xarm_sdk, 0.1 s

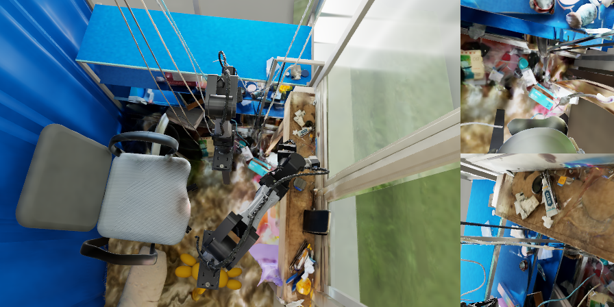R 267 202 397, 28 77 -58, 22 -64 -74, 88. L 16 491 246, 14 35 -93, 96 17 21, 48. Camera 63 -113 1335, -3 29 -96, 99 11 0
right.set_servo_cartesian([267.2, 201.9, 397.3, -127.9, -20.4, -5.2])
right.set_gripper_position(804)
left.set_servo_cartesian([16.2, 491.0, 245.6, 167.5, -18.0, 103.9])
left.set_gripper_position(442)

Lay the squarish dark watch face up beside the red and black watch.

right.set_servo_cartesian([276.7, 172.0, 382.5, -143.2, -23.6, -12.0])
right.set_gripper_position(812)
left.set_servo_cartesian([-12.3, 536.4, 188.1, 174.9, -32.0, 95.4])
left.set_gripper_position(44)
